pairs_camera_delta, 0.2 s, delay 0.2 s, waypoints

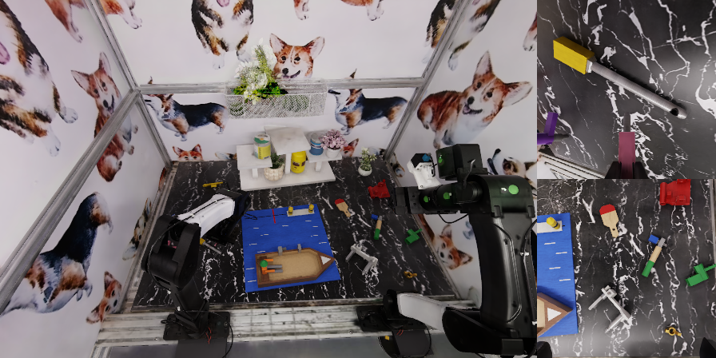R 381 64 628, -1 18 98, 100 -3 1, 90. L -190 232 838, -41 65 63, 90 39 18, 9. Camera 863, -2 -66 -75

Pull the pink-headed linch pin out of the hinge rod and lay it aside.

R: position x=+0 y=+0 z=+0 rotation rx=-0.4 ry=+0.0 rz=+0.0 grip=+1 | L: position x=+8 y=-30 z=+41 rotation rx=+23.0 ry=-3.3 rz=-6.1 grip=-9
